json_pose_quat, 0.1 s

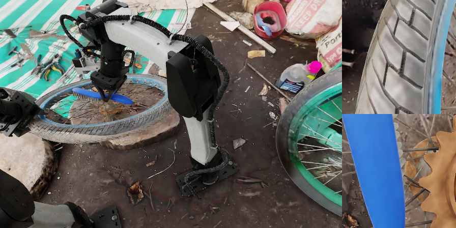R 297 0 199, -8 34 -94, 69 -66 -30, 32. L 315 213 181, 31 -26 -92, 40 -84 37, 47. Camera -135 -16 694, 50 -22 -84, -41 -91 -1
{"right": {"position": [0.297, 0.000, 0.199], "rotation": [0.175, -0.911, -0.371, -0.028], "gripper": 0.032}, "left": {"position": [0.315, 0.213, 0.181], "rotation": [0.164, 0.952, 0.229, 0.122], "gripper": 0.047}}

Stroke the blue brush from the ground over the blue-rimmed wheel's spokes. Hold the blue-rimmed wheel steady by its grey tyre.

{"right": {"position": [0.296, 0.001, 0.203], "rotation": [0.178, -0.911, -0.371, -0.033]}, "left": {"gripper": 0.046}}
